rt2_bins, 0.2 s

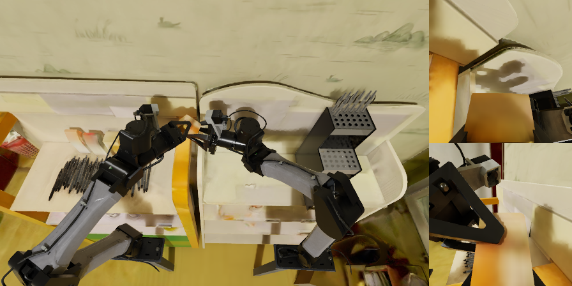R 314 110 324, 18 98 6, 98 -18 -1, 39. L 306 138 347, 80 -53 -30, -10 -60 79, 52. Camera -106 34 910, 54 0 -84, 5 -100 2

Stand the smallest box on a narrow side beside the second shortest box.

0 128 128 128 128 128 128 255 128 128 128 128 128 127 222
